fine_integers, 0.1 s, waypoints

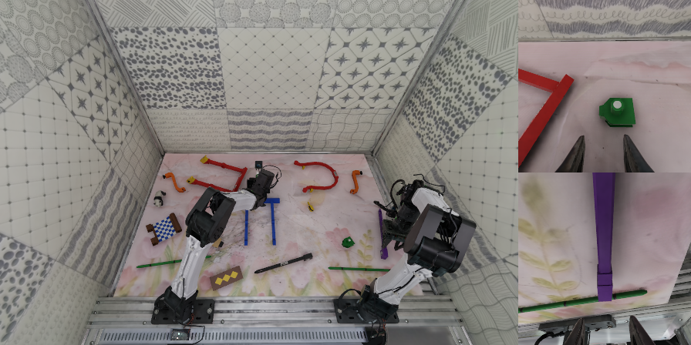R 197 -438 70, -33 8 -94, -27 -96 1, 41. L 525 59 46, 85 5 -53, 3 -100 -4, 36. Camera -118 57 881, 64 -1 -77, 0 -100 0
19695,-43837,7002,-30318,4239,5256,4053,52515,5854,4568,-27063,-132,-14983,3604

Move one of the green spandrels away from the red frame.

19748,-43810,6924,-30308,4286,5245,4160,53035,4616,5432,-27057,-360,-15713,3712
